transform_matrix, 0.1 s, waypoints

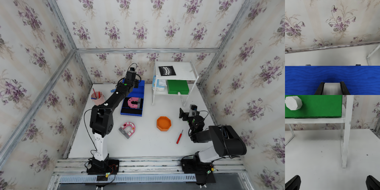R 363 -299 114, 98 1 -18, 0 -100 -4, 93. L 558 123 231, 84 -8 -54, -11 -99 -2, 21. Camera -119 65 882, 63 -2 -77, -1 -100 1
right matrix: 0.181 0.003 0.983 0.363 -0.034 -0.999 0.009 -0.299 0.983 -0.036 -0.181 0.114; gripper: 0.093
left matrix: 0.532 -0.108 0.840 0.558 -0.072 -0.994 -0.082 0.123 0.844 -0.016 -0.536 0.231; gripper: 0.021

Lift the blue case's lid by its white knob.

left matrix: 0.515 -0.116 0.849 0.592 -0.069 -0.993 -0.094 0.116 0.854 -0.010 -0.520 0.227; gripper: 0.014
